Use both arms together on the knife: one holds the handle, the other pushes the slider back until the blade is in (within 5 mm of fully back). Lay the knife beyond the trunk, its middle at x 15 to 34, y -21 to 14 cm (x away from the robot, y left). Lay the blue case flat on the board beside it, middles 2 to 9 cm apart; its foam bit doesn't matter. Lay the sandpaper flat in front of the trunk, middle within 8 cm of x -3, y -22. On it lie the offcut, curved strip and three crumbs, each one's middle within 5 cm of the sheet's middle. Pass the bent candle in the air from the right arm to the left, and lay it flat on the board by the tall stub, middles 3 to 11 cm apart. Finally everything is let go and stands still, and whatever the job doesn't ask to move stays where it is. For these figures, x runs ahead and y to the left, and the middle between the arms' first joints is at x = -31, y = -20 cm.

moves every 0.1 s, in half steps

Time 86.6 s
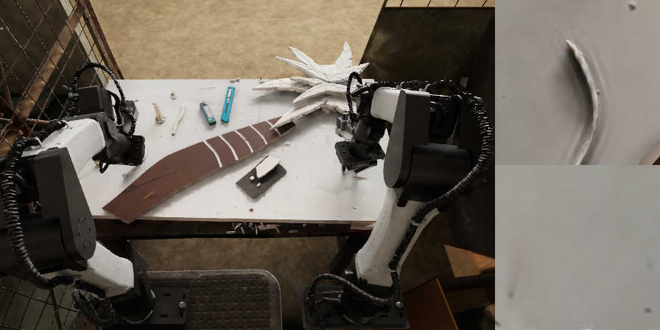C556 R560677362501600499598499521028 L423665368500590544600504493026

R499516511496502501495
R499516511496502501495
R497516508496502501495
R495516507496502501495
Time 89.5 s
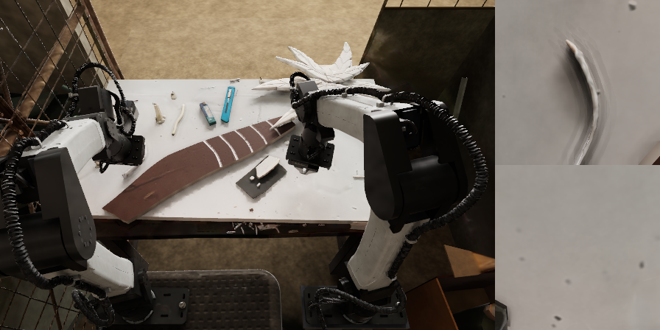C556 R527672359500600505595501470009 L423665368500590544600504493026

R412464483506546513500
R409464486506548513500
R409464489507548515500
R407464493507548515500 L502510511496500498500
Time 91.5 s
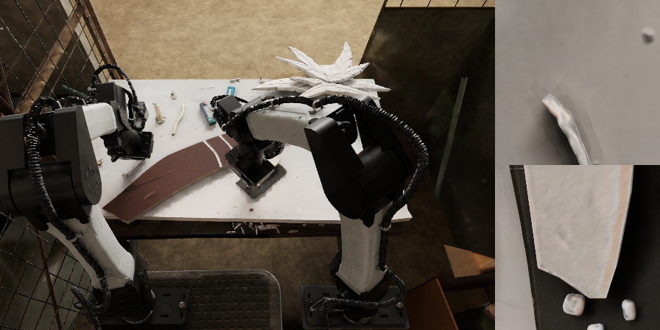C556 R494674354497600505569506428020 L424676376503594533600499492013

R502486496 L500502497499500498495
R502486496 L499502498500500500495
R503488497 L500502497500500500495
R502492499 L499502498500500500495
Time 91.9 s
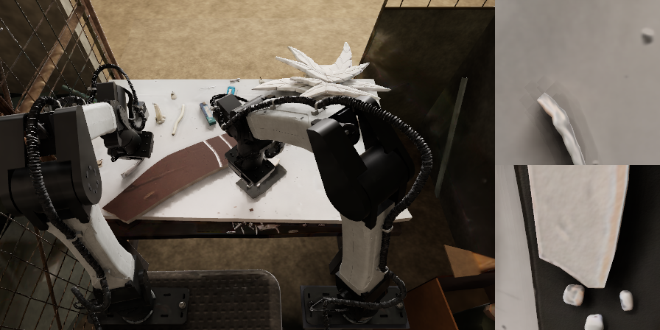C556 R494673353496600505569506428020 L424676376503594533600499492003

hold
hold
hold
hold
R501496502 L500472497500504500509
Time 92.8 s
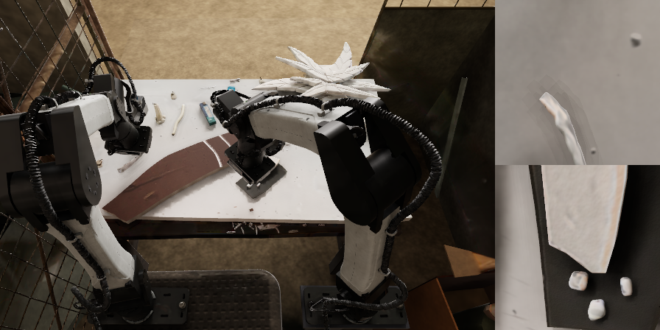C556 R493670354495600507569509428030 L424672377504595531599500490003

R579446482505486503511 L549408487507522496500
R598468476497482497500 L569418486507524496500
R602496471489478491500 L590436479506528495500
R569516470485478492500 L568454481503520495500
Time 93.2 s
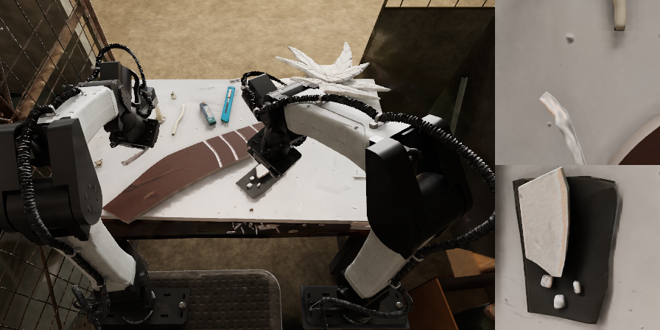C556 R507659353493599513572514432041 L433662374506595531598500479003

R568512468486476493500 L568464481506516495500
R571504469488474495500 L575472480506514495500
R585500467488474495500 L591478477508516493500
R566502473489478496500 L571484476506512495500
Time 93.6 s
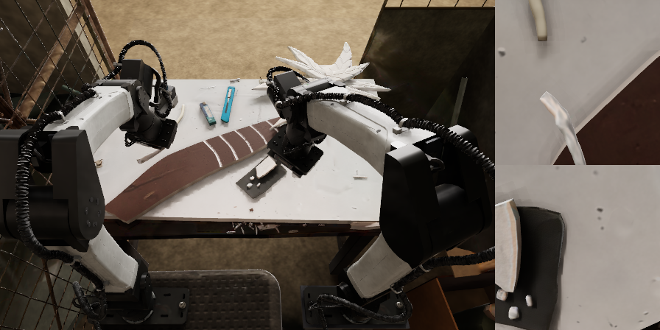C556 R519657351496599510577510437041 L445659372510594532595500469003

R563504469487476498500 L563490475505508496500
R569506467486474496500 L567488480506508495500
R582502464485474497500 L580488476507510496500
R563504469487478498500 L564486482507508496500
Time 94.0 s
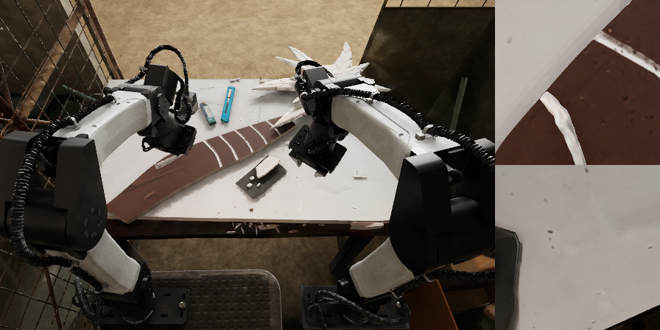C556 R530654349498600508581506442041 L457660368514595529593498463003

R559504468487476498500 L559484486510506497500
R564504467486474499500 L563484488510506497500
R579500466486474499500 L578486483511508498500
R563502472489478499500 L563484488510508497500
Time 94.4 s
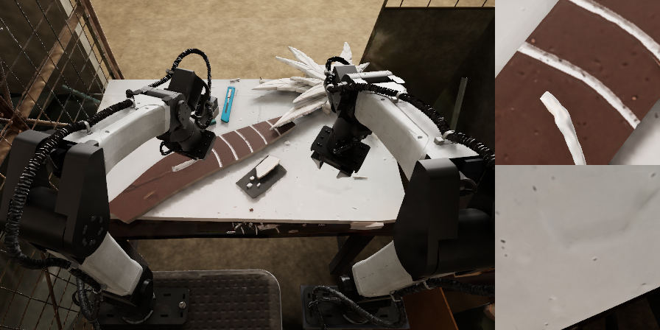C556 R539652347500600505585503447041 L466660366516595528591497458003

R558500472489474499500 L560486491510506497500
R563496475490472498500 L563486491510504497500
R579492475490472498500 L577486489512508495500
R562492484493478498500 L564488492510506497500
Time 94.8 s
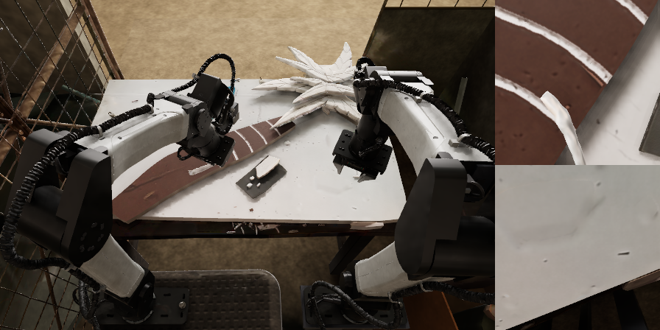C556 R551651343500600500589500454041 L479660361518594528587498451003

R532494491497480500500 L563488496509506495500
R512498495499484498500 L568490500509506495500
R506500498500488500500 L582490498510508497500
R504500499500492500500 L572486504510506494500
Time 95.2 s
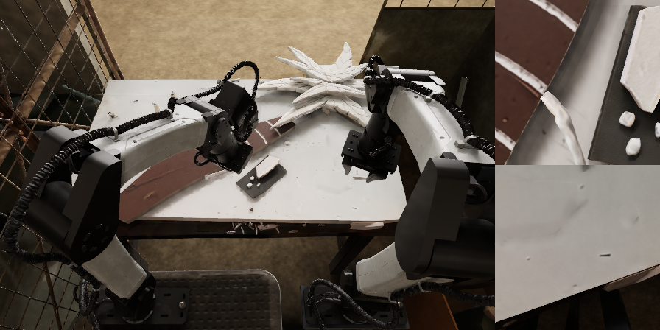C556 R554650342501600499591499458041 L487661358520594527585498447003

R504502499 L572484507510506494500
L575484507510506494500
L582486506510506494500
L575486502510506494509
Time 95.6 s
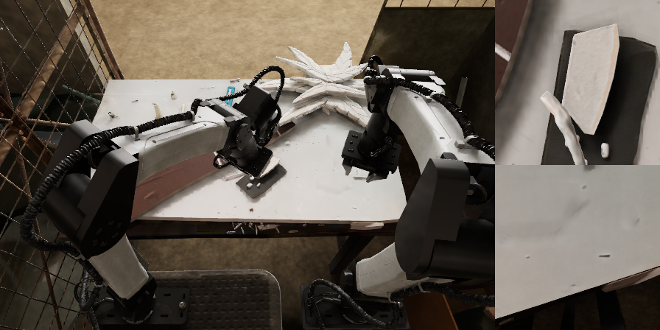C556 R554650342501600499592499462041 L500661356522594527581498441003

L556496507510504494500
L542504512510502494500
L537510513509502495500
L534512513509502495500
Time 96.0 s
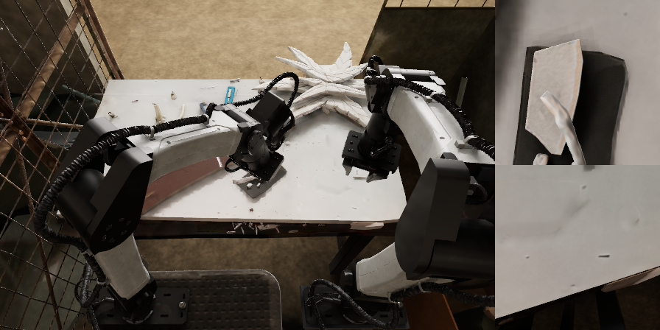C556 R554650342501600499592499462041 L504663355523594527580498439004

L530510511509500495500
L528508511509500495500
L525506510506500495500
L522510507506502495500
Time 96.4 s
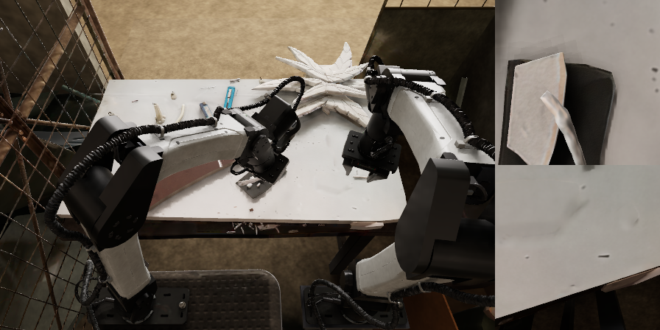C556 R554650342501600499592499462041 L508665355524593528579498439004

L521512506505502496500
L522508505506502495500
L517506504505500496500
L512504505
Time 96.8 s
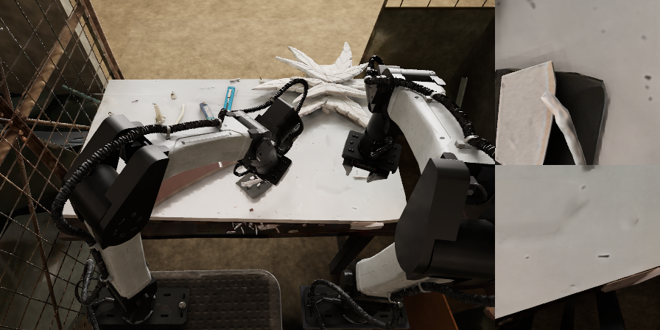C556 R554650342501600499592499462041 L509666355525593528578498438004

L508502503
L507502505
L507502505
L507502505
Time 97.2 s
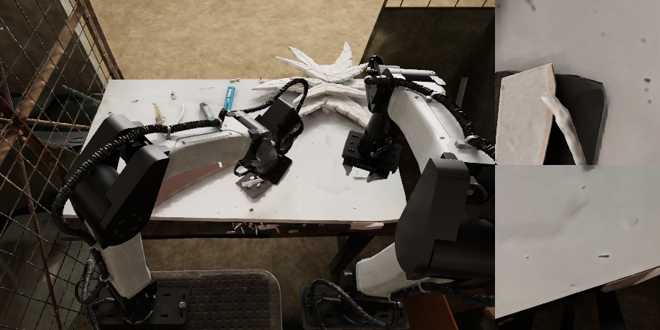C556 R554650342501600499592499462041 L510666355525592529579498438004

L505502503
L503504500
L499506498
L497506497
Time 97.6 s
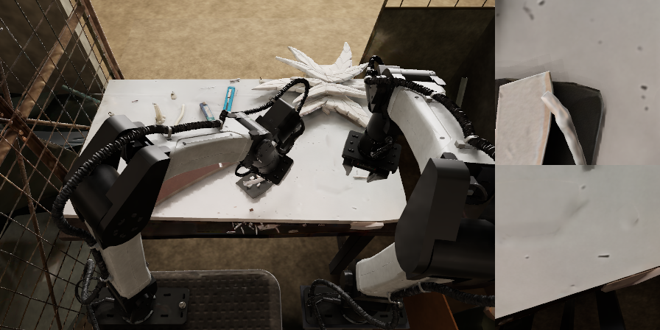C556 R554650342501600499592499462041 L511666356526592530579498438004

L499504498
hold
hold
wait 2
L507518502498500504490
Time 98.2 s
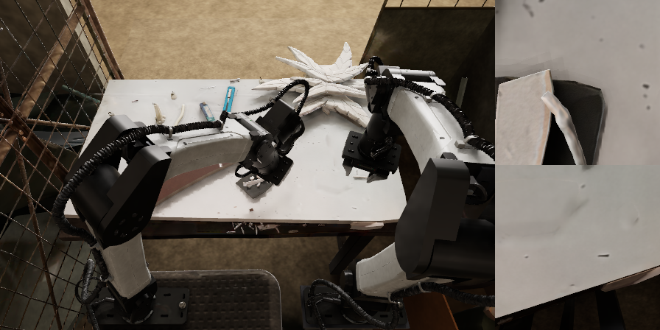C556 R554650342501600499592499462041 L511667356525592530579498438003

L514536504495502507496
L513544502492502509500
L510534505492500507500
L512502511
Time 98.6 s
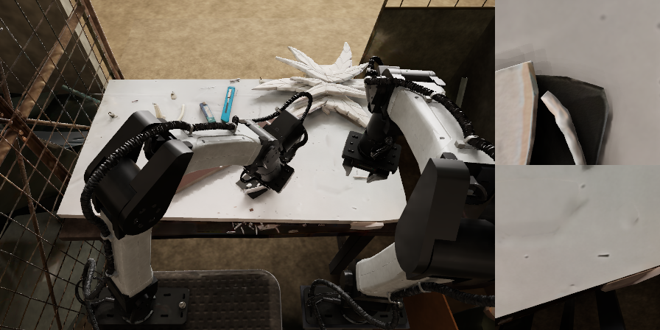C556 R554650342501600499592499462041 L511675354520595525578500438002

L511494509
L508492509502500499521
L507490508502500499521
L508488509502500499515
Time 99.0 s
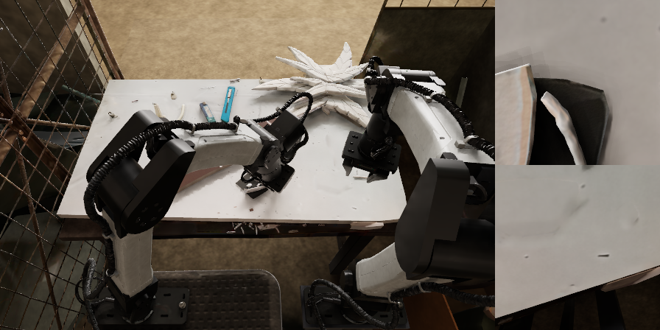C556 R554650342501600499592499462041 L511675355520595525579500438021

L508482509
L505450509508500491500
L501418507515500484500
L462394498512500487500
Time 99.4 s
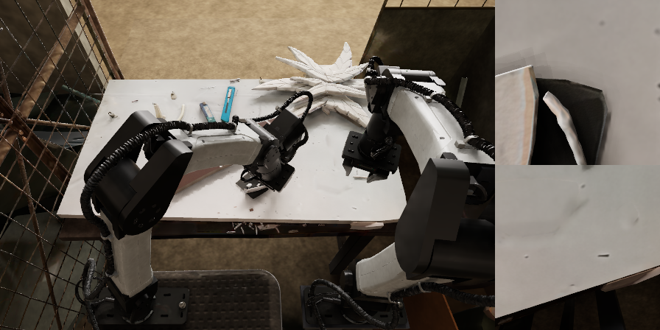C556 R554650342501600499592499462041 L511674355521594526579499438021

L424378488508500491500
L391384477502500499500
L368404466492502507500
L363420451486506512500
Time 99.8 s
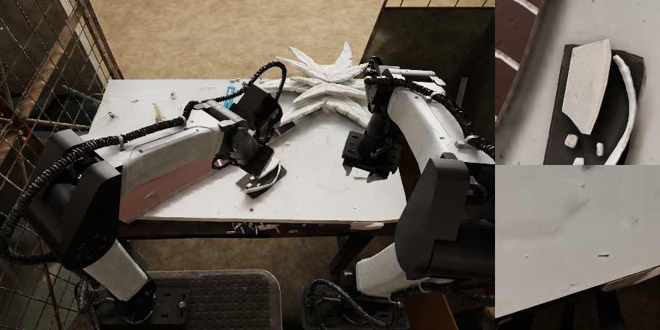C556 R554650342501600499592499462041 L496654356523591534581501442021

L366426441482510513500
L408450445484512509500
L451470452485514505500
L486484465489514499500
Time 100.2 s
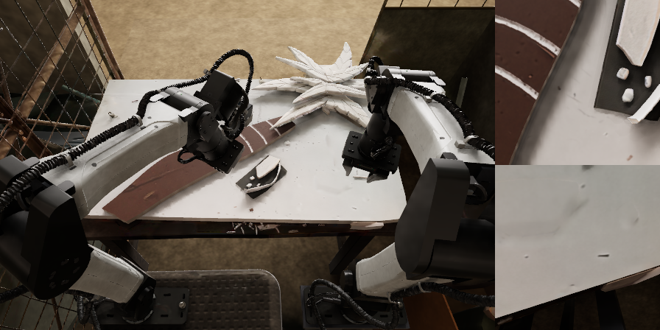C556 R554650342501600499592499462041 L482648352518594530582503443021

L498486473492512497500
L500482479496510495500
L502482480496508495500
L501480486498506494500
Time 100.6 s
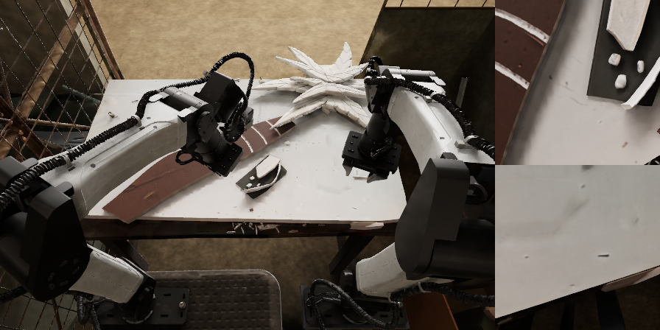C556 R554650342501600499592499461041 L482649350518595526580501439021

L502482493
L504486499
L503490503
L502492506
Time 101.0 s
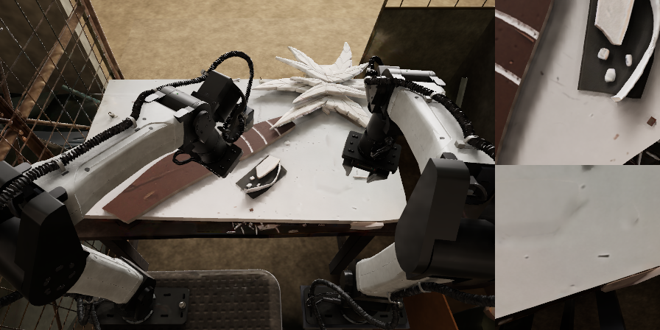C556 R554650342501600499592499461041 L482647348521595525578499437021

L500494506
L500496506
L498498504
hold
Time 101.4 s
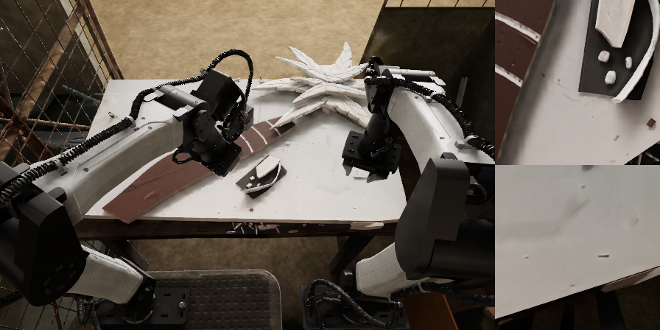C556 R554650342501600499592499461041 L482647348521594525578499438021

hold
hold
hold
hold
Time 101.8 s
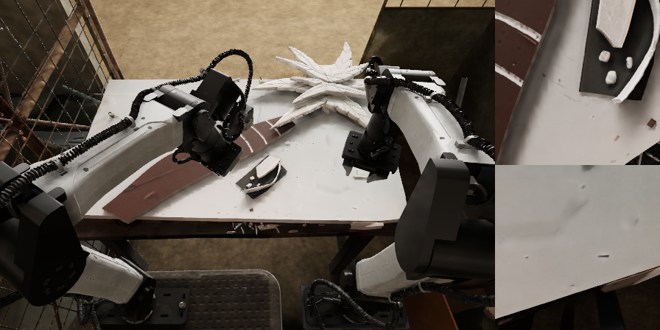C556 R554650342501600499592499461041 L482647348521594525578499438021

hold
hold
hold
hold
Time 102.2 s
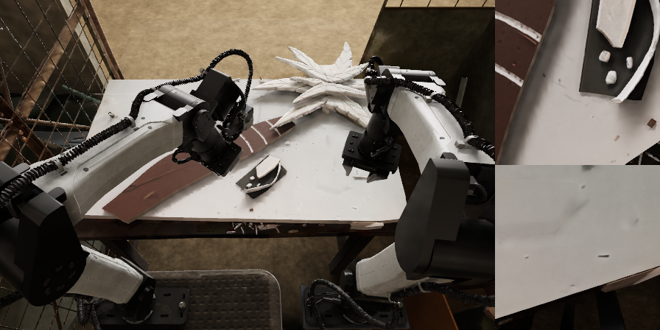C556 R554650342501600499592499461041 L482647348521594525578499438021

hold
hold
hold
hold
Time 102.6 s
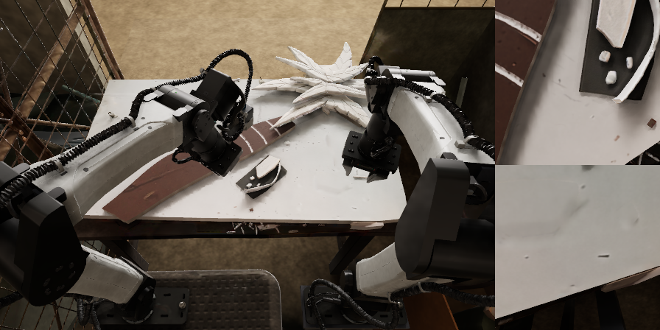C556 R554650342501600499592499461041 L482647348521594525578499438021

done
